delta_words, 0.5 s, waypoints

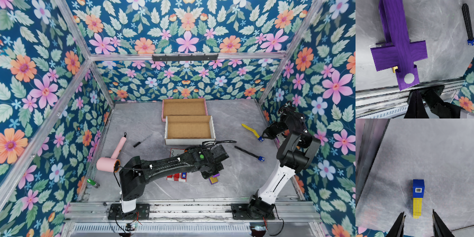R 534 840 511, -14 97 21, -79 2 -61, 38. L 173 774 267, 43 89 13, 85 -45 26, 0. Camera 910, -1 79 61, 100 2 0

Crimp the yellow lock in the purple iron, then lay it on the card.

R left 2 down 5 near 2 tipnear 1 open 1 L right 0 tipleft 1
